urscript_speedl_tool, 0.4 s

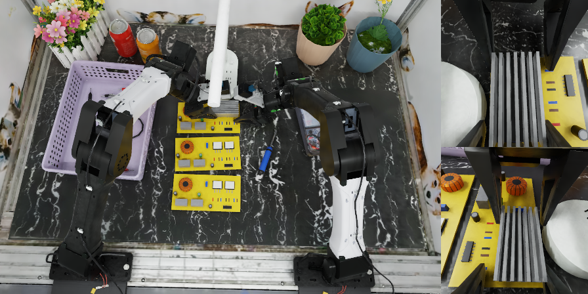R 66 875 441, -85 53 -2, -4 -2 100, 58. L -5 870 450, 63 78 -2, -2 0 -100, 55. Camera 895, 2 94 35, 100 -2 0

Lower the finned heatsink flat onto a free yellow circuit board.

speedl(in_tool([0.005, 0.002, 0.001, 0.00, 0.01, 0.00]), a=5) # right
rq_move(92) # right
speedl(in_tool([0.000, 0.002, 0.000, -0.01, 0.00, -0.01]), a=5) # left
rq_move(104) # left
